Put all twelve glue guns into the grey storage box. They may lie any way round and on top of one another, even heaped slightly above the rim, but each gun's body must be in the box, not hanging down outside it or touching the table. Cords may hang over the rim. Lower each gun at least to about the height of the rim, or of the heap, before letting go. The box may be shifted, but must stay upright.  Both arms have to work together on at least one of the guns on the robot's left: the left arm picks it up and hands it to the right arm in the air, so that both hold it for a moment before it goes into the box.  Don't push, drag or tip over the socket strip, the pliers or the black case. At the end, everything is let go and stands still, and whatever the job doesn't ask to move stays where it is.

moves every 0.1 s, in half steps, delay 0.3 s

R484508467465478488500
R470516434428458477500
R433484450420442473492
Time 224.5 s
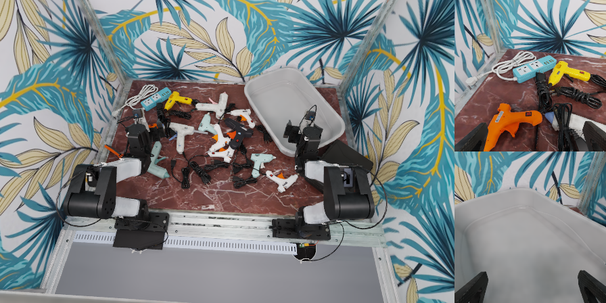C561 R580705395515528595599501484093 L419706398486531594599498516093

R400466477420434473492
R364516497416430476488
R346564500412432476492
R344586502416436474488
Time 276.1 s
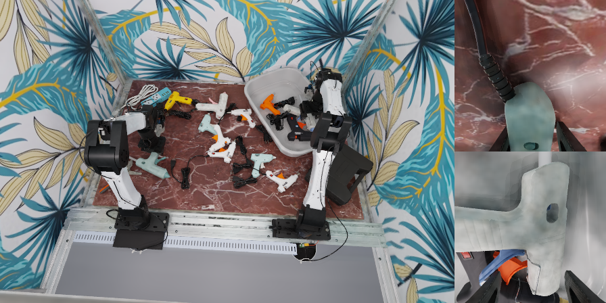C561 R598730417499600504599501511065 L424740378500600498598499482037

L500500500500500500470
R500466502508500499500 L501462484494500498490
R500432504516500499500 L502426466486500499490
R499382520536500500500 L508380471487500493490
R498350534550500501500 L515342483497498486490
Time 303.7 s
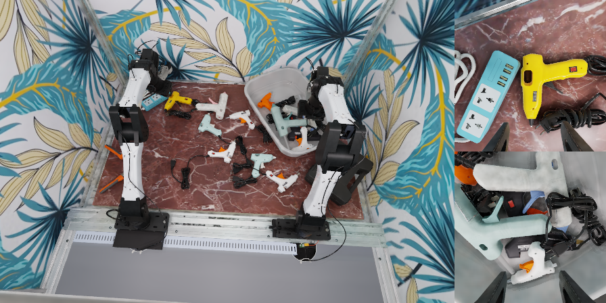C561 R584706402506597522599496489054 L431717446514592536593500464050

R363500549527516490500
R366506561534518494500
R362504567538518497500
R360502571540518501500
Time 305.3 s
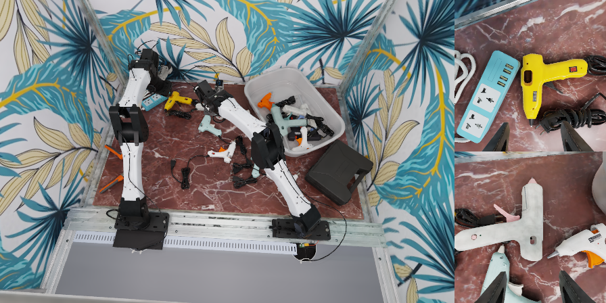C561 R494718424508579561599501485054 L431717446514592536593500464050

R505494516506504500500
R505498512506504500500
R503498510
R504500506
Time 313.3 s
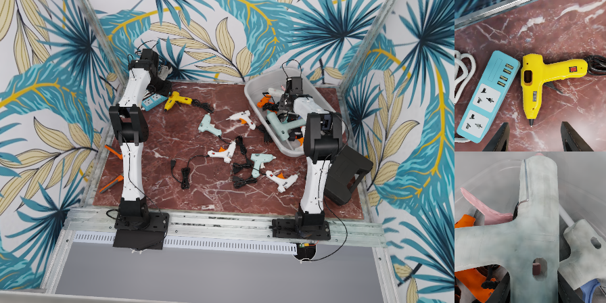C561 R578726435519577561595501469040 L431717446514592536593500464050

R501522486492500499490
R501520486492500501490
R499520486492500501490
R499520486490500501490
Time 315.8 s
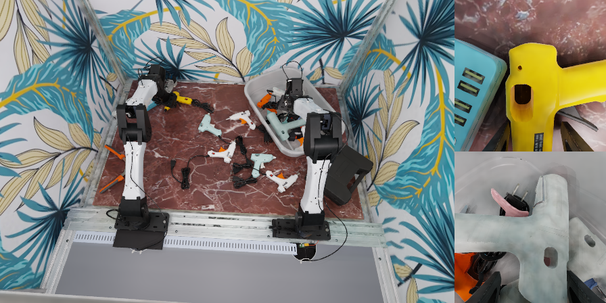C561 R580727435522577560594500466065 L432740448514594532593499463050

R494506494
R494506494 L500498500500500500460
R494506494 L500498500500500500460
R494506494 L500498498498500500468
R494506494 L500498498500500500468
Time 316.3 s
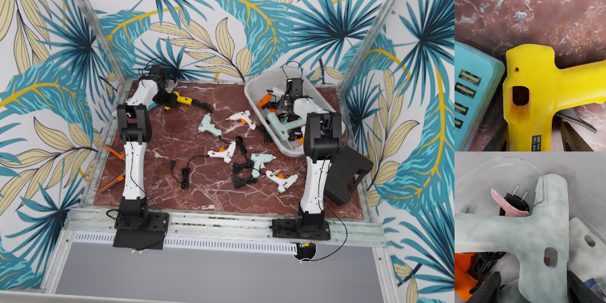C561 R580727435522577560594500466066 L432740448513594532593499463042

R494506494 L500498498500500500468
R491490481490498505500 L502464494
R488474469486498507500 L501432492504502498490
R483440461485498511500 L508382495514508495490
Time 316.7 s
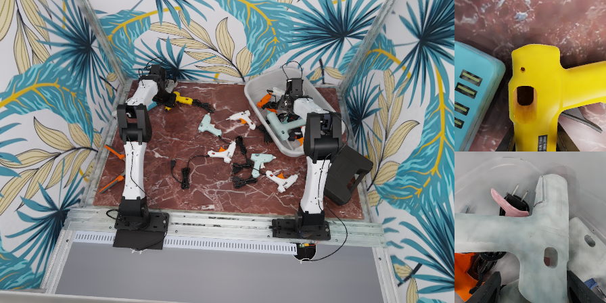C561 R580727435522577560594500466066 L432740448513594532593499463034

R483408457485498513500 L514334503524516492490
R475374456489498521500 L525284510543534487490
R469344460496500528500 L535250516559550482490
R456318471507504540500 L541234507575568481490
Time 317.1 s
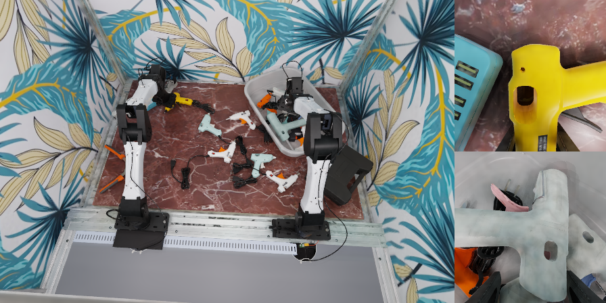C561 R579727433520581555594500466066 L432738446513595529593498463034

R445294486517510551500 L542240497583580480490
R433294482518514563500 L539260487593586486490
R422308473513516571500 L545274483602588489490
R413332464505520578500 L558292468608588495490
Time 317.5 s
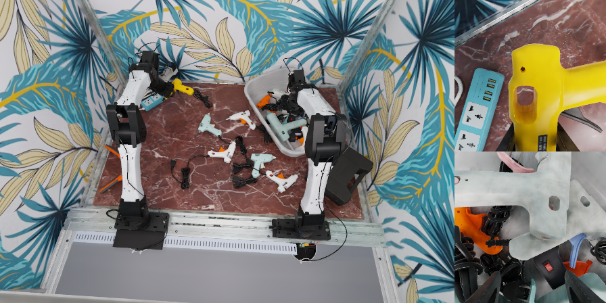C561 R574719422508591540594506467066 L438712445528587542583501444034

R409348456497520580500 L571296457616588498490
R409354454491522581500 L580306443622586502490
R409350456489524581500 L584310432627584504490
R409350460485524577500 L591322422631582503490
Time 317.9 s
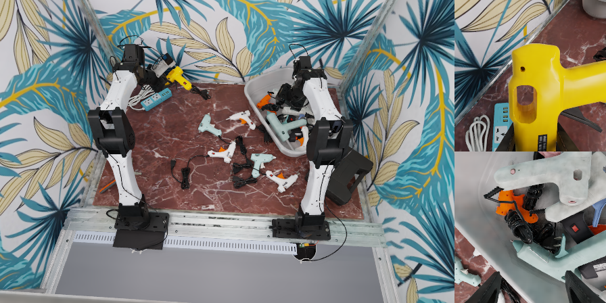C561 R563702416482592534585531458066 L442690439551567554557520420034

R411358458481522575500 L594334412633578503490
R409366460475522574500 L603350397633576503490
R411382460469520572500 L605358389633574503490
R409388462463518571500 L600362383635572503490
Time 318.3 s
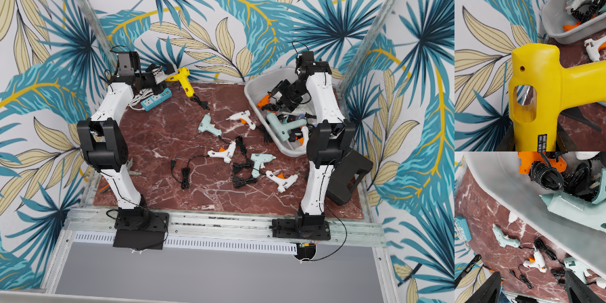C561 R550690407454586522564550442066 L452676429571542556528557423034

R407390460460516569500 L594366379636568501490
R407386460460514567500 L590374376636564499490
R411384460460512567500 L588382372636562497490
R415388462460510563500 L586390374632556493490
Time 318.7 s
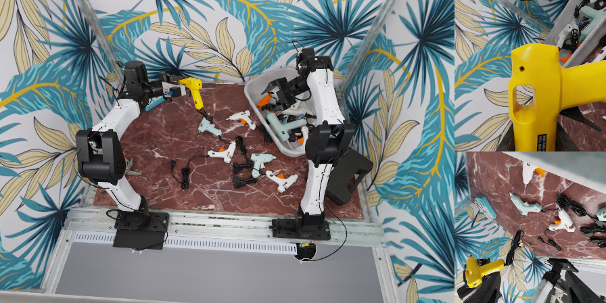C561 R538680400431572510541550423066 L468668414588518543505588453034

R419392461460508559500 L580398374628554491490
R429408461465504548496 L569410387612544491490
R441412460475502542500 L558422404596536490490
R462414472494502530500 L532440436567522489490
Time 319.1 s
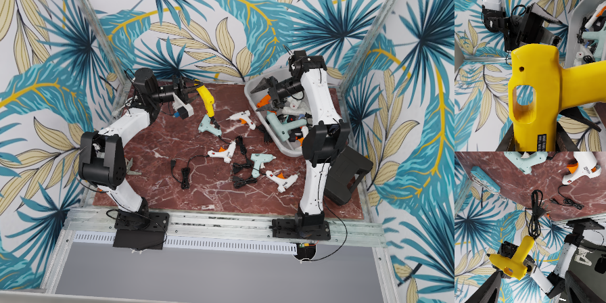C561 R525672394414551497523534409066 L484659398598500518500600503034

R481414483512502523500 L510450463545510491490
R493412492523502516500 L497460482532502492490
R497416492527502514500 L493464490524500494490
R497420492527502512500 L493468492520498495490
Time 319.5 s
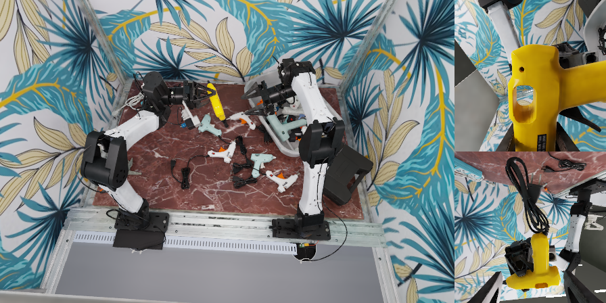C561 R517672389408537488518512402063 L494653385600494496507593537034

R497422492529502512500 L494470494516498495490
R499428492527500510500 L496470494514498495490
R500448494521500509500 L496474494512498497490
R500476500510500505500 L496476496508498497490
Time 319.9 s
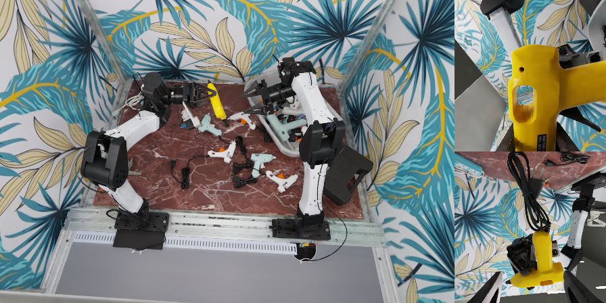C561 R516668389407535489517513402063 L494652384600493494509590543034

R500498504 L496478496506498498490
R500506504 L496482498
R500508502 L498490500
R500508502 L498498504
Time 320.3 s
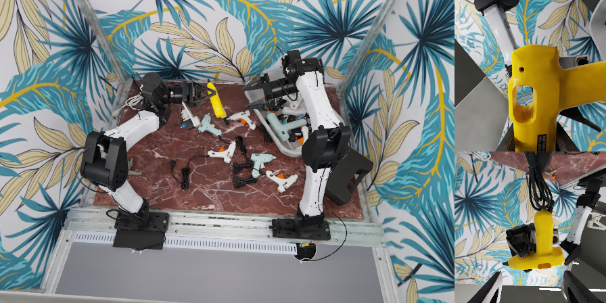C561 R516660387405531492516523404063 L494651384600492494510588546034

R500508502 L498502504
R502506500 L498502504
R502506500 L500502504
R502506500
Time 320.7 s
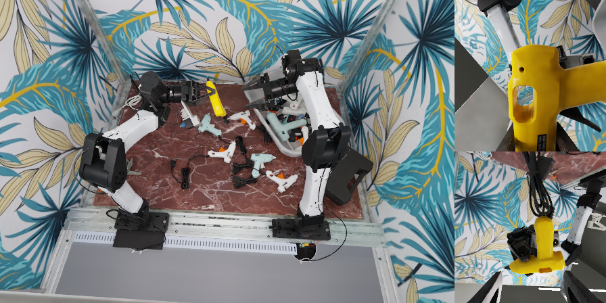C561 R516660388405531492515524404063 L494648383599491494510587548034

R500504500
hold
hold
hold
R468514494502494500500
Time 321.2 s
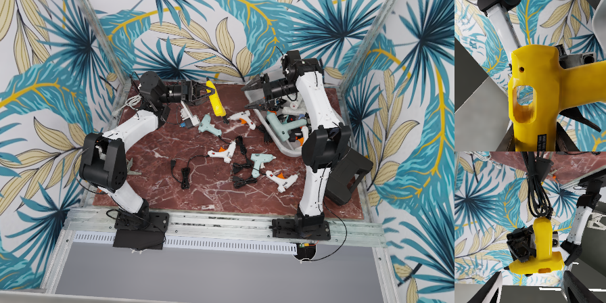C561 R516660387405531492515523404063 L494648383599491494510587548034

R435526486502486500500
R400536473502478500500
R383534462504472500500
R402532470504476500500
R423532485502482498500
R458530503502492498500
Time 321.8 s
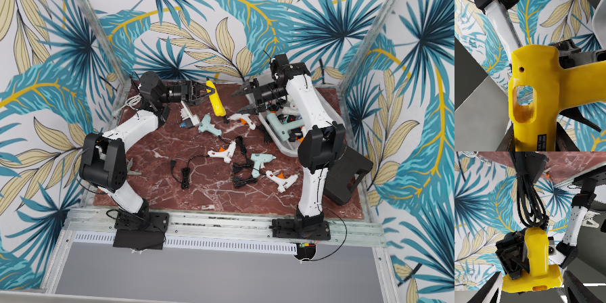C561 R506664383406531483524522405062 L494648383599491495510587548034

R481520513
R493508515
R497506512
R497508512504502498460
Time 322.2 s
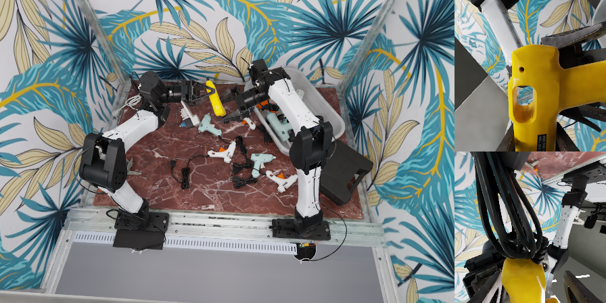C561 R494668378409530473534521408062 L494648383599491495510587548034

R497508512504502498460
R497508510502502498460
R498508506500500496468
R498508506500500496468
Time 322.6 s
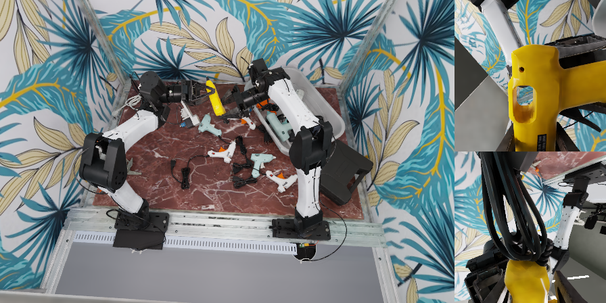C561 R494668379408530474534522408044 L494648383599491495510587548034

R500508506500502496468
R502508504
R502508502
R500508502
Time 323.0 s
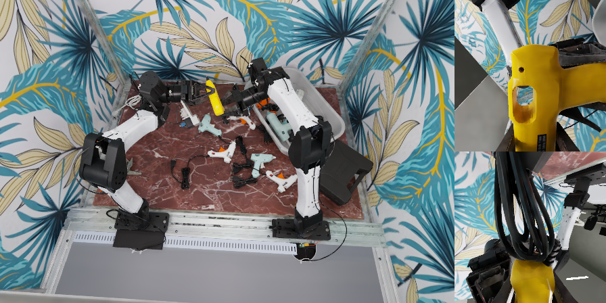C561 R493668380408530474534523409032 L493648384599491495510587548034

R500508500
R502506500
R502506500
hold
L500496496
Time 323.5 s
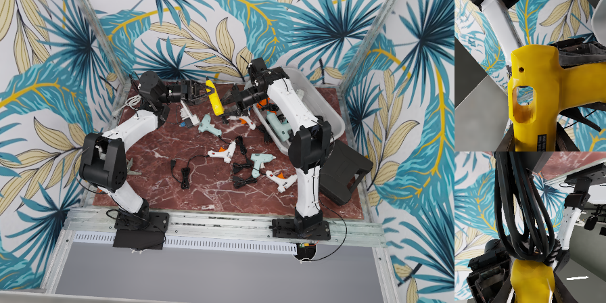C561 R493668380408530474533523409032 L493649384600491496510588547034

L500496496
L500496496
L500496496
L500496496
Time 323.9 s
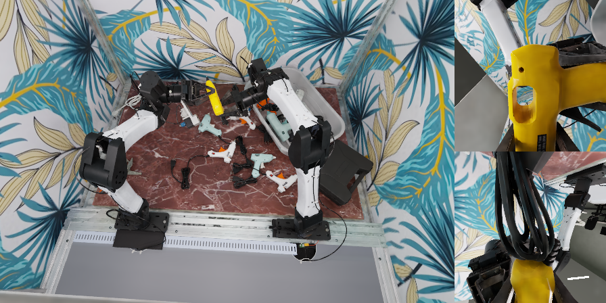C561 R493669380408530474533523408032 L493649384600492496509588546034

L500496496
L500496496
L500496496
hold
hold
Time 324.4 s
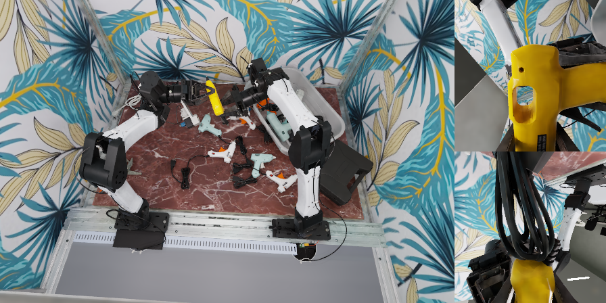C561 R493669380408530474533523408032 L493649384600492496510588547034

hold
L500498498502502500530
L500498498502500500530
L500498498502500500526
R496480496501496510490
R496480496501496510490
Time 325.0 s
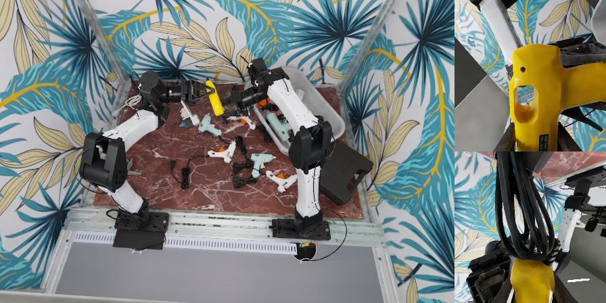C561 R493669380408531475533523409032 L493649384600491495510588547036

R496480496501496510490
R531476510507504510490 L466514498488488501500
R564474522513512507490 L430526497478476499500
R606478551530520500490 L418566509444464500500
R635484573544526493490 L424594529418458499500
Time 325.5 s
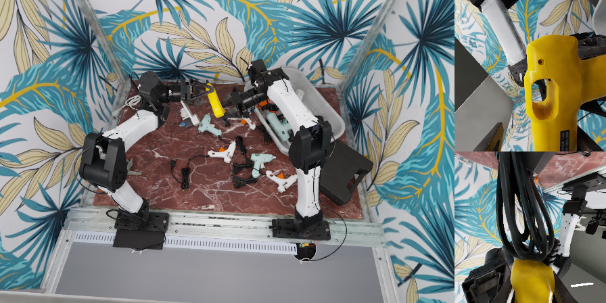C561 R494671380410535475533520408032 L493648384599491496510587549062

R636492585561522484490 L474622556390462499500
R626500590573516477490 L511640577372466501500
R619504596580512471490 L536646586362466501496
R615514603580510465490 L548658587356466506500
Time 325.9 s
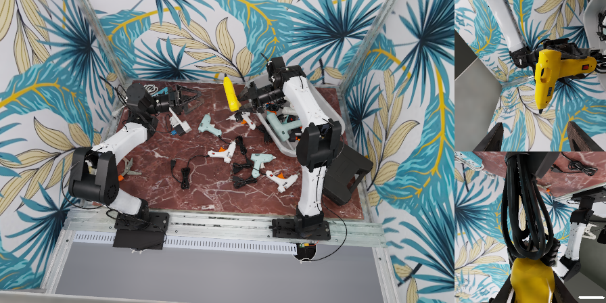C561 R511673390409539491521528406032 L482654383599491514504595531062

R618524612577510459490 L550658585358462509495
R620528622575510455490 L545654581361458513500
R627534628571512451490 L543658575363454519500
R629536628569514447490 L541668567361452525500
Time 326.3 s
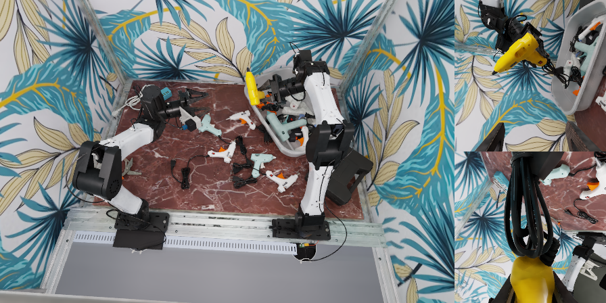C561 R532675404416552514519553418032 L488670393595506530503596474059

R633532627566514443490 L536674560364448533500
R635526631564514440490 L531680548364444541500
R640524639562520432490 L531680542371442549495
R646526645559524424490 L528678534377442554495
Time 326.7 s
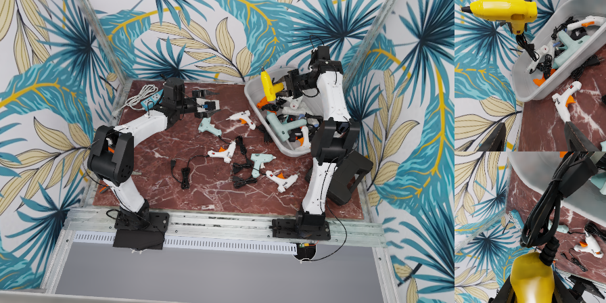C561 R552682420431562537527569433032 L497686406587533538507566425057

R624532650553530418490 L539654547401450549495
R605532659549536417490 L548630555425458541500
R548550653543532425490 L522606527446472530500
R493564643538528433490 L495590488457482521500
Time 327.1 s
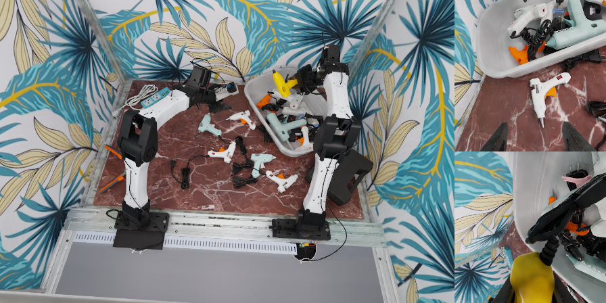C561 R572690437456570556543571445032 L507701420569565532521524405053

R471588606527518450490 L473580462463490518500
R475600582520514465490 L480560473475494512500
R503584552515512477490 L487550485482498507500
R524576536511512483490 L491546489484498505500
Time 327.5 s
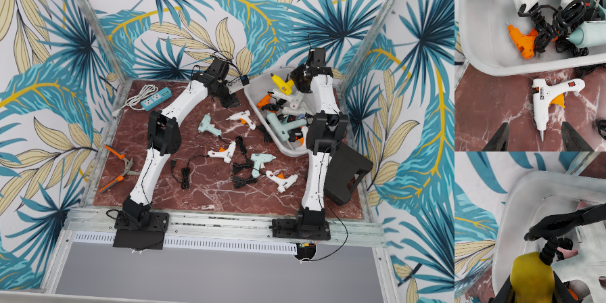C561 R577706454488574566559559445032 L514709427557578527532509406051

R534556524507512487490 L495542490486500503500
R533550520505512488490 L500538494490500503500
R533544516503512488490 L502526496494502500500
R533544516503512488490 L504510498
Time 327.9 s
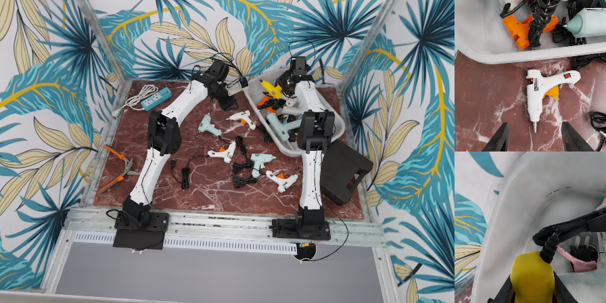C561 R571716460493572569564556448032 L512712425554581523533505406051

R533542514501512488490 L504496500
R533542514501512488490 L504494500
R533540512501510488490 L504494500
R530530506499510490490 L502496500
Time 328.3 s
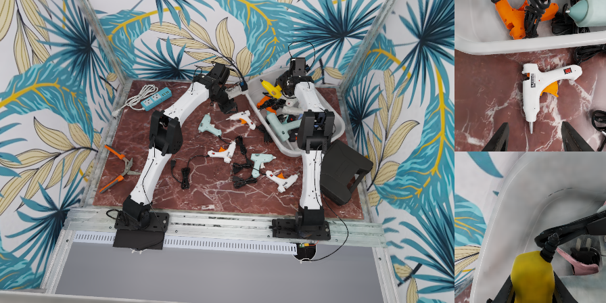C561 R571717460493571570564557448032 L512717424552583520534502406051

R528520502499508492490 L502496502
R528516498497508492490 L502496502
R528516498497508492490 L502494502
R528514498497508492490 L502494502
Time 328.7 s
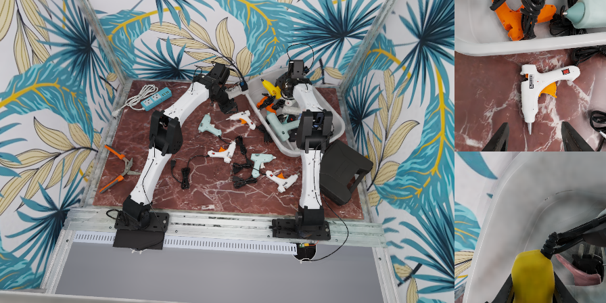C561 R571720462495570571564557448032 L512717424553583520533501406051

R528514498497506492490 L500494502
R528514498497506492490 L500496502
R528514498497506492490 L500496500
R528514498497506492490 L500496500
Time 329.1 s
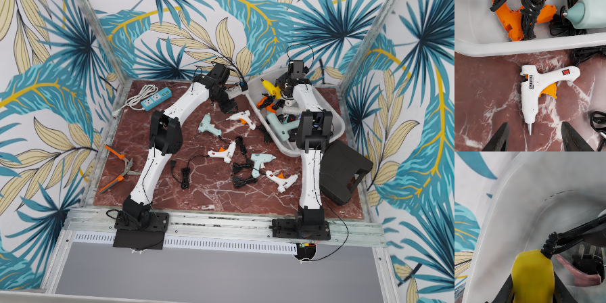C561 R571720462496570571564557448032 L512717424553582520533501406051

R528514498497506492490 L498496500
R528514498497506492490 L498496500
R528514498497506492490 L500494500
R528514498497506492490 L500492500
R528514498497506492490 L500492500
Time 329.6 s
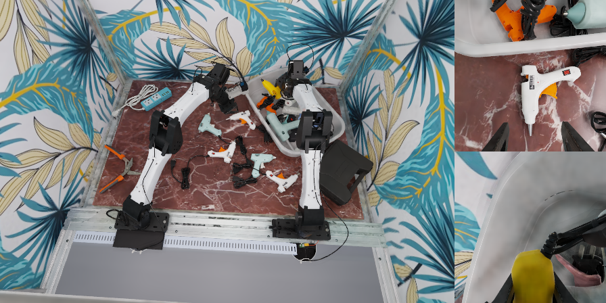C561 R571721462496570571564557448032 L512717424553582520533501406051

R528514498497506492490 L500492502
R528514498497506492490 L500492500
R528514498497506492490 L500492500
R528514498497506492490 L500492500
R528514498497506492527 L511516509502496498500
R528514498497506492527 L521540517504492498500
R526512496498506494524 L523570516500492500500
R507506491 L521598511494492504500
R495510488492498501500 L516610507492492507500
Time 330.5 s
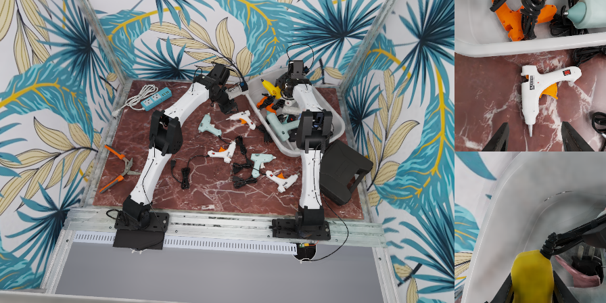C561 R573721463498570572564556448045 L513717425554582521533502406051

R489510487492496503500 L510626501489494509500
R487510487492496503500 L504624498487494511500
R487510487492496503500 L502612500487494511500
R487510487492496503500 L502588500491494509500
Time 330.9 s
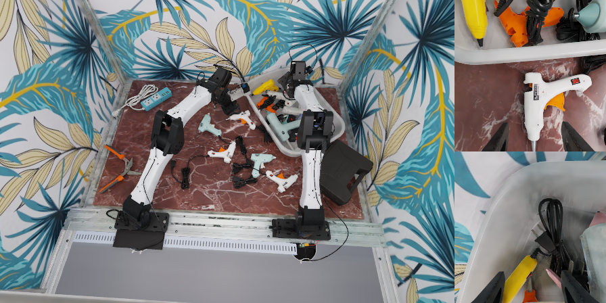C561 R577721464502568573564555447057 L515723426555581522534503406051

R489510487492498505500 L502564500492494507500
R489508487492498505500 L502542502496496506500
R489508489494498504500 L502536502496496504500
R489508489494498502500 L502536500496496506500
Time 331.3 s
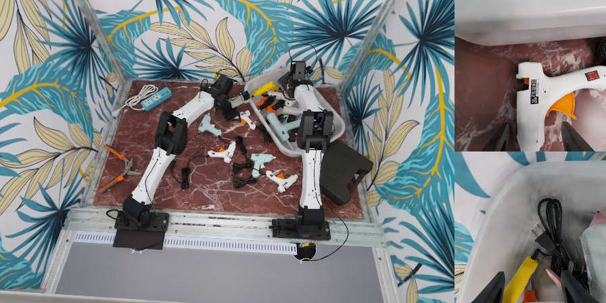C561 R577721464502568573564555447057 L515734426552583519535499406051

R489508489494498502500 L502542498494496506500
R489508489494498504500 L500540496494496506500
R491508489494498504500 L498530496496498504500
R491508491494498502500 L496514498
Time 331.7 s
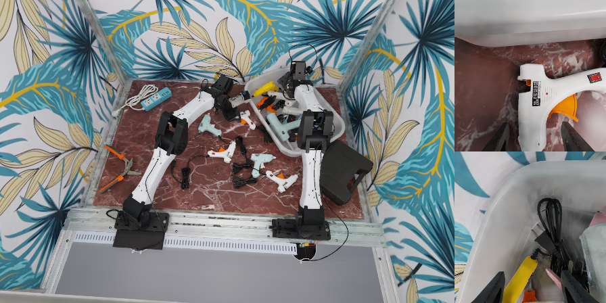C561 R577721464502568573564555447057 L516735427552583520536500407051

R491508491494498502500
R491506491494498502500
R491506491494498502500
R491506491494498504500 L498500498498500500460
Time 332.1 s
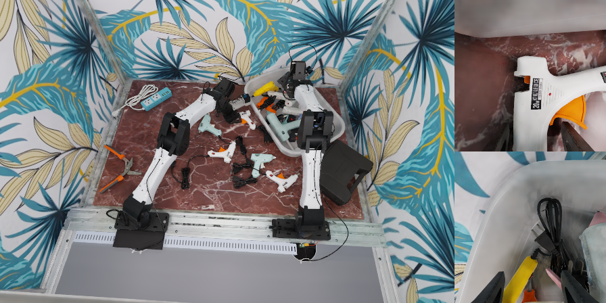C561 R577721464502568573564555447057 L516739426550585519537499407051

R491506491494498502500 L500500498500500500460
R491506491494498502500 L500498500500500500468
R491506491494498504500 L504496502500498498471
R493506490494498504500 L504496502500498498471
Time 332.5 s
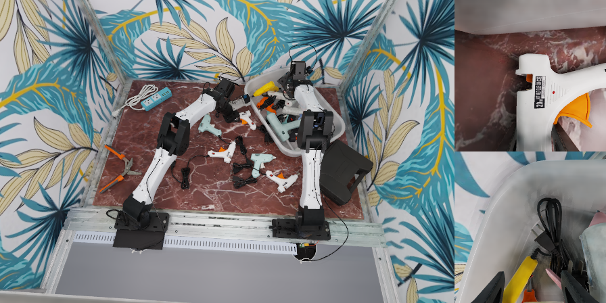C561 R577721464502568573565555447057 L516739426549585518536499407032

R493506490494498504500 L504496502500498498471
R489484479492496505500 L479476487498498500490
R486462469490494507500 L454458473494500500490
R484418463495492508500 L454414471494496496490
R482372465505492512500 L469368482497496490490
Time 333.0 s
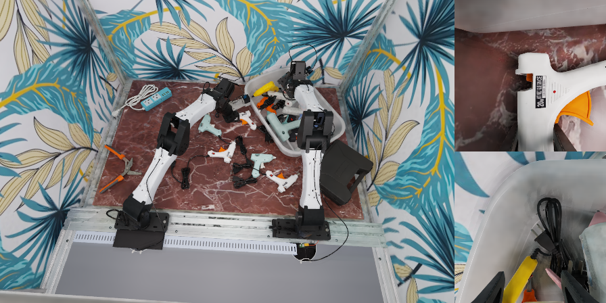C561 R577721463502568573565555447058 L515740426549585518536499407030

R471336460517488515500 L488318497498486474490
R461302462531486518500 L502280500495478460490
R445290456542484521500 L503256490482466443490
R429288453550482525500 L501248478470456434490
